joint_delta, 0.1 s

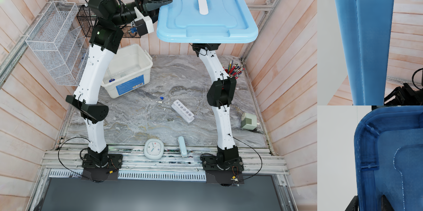R joints 15 141 147 77 -25 -105, 459 -108 587, 1 43 90, -100 -3 2, 28. L joints -26 111 146 -8 62 61, 313 -15 616, -2 -98 21, -9 -21 -97, 15. Camera -193 0 880, 52 3 -86, 2 -100 -1

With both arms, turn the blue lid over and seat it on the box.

R484468448513518482501 L499496494507506509485
